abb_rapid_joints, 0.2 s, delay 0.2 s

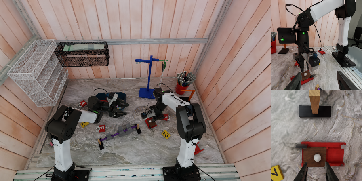R joints 13 110 76 -58 -20 -99, 317 -173 58, -11 32 -94, 93 37 2, 30. L joints -23 116 54 81 79 -27, 310 -6 211, -21 -97 6, -96 22 16, 62. Camera -114 -51 893, 64 -2 -77, -3 -100 0
T_ROB_R: MoveAbsJ [13.1,109.7,76.0,-58.2,-19.7,-99.3], vmax, fine, tool0;
T_ROB_R: g_MoveTo 29.8;
T_ROB_L: MoveAbsJ [-23.1,116.2,54.1,80.8,78.9,-27.4], vmax, fine, tool0;
T_ROB_L: g_MoveTo 61.6;

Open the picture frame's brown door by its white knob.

T_ROB_R: MoveAbsJ [13.9,112.1,74.0,-54.1,-19.7,-97.4], vmax, fine, tool0;
T_ROB_R: g_MoveTo 30.2;
T_ROB_L: g_MoveTo 62.3;
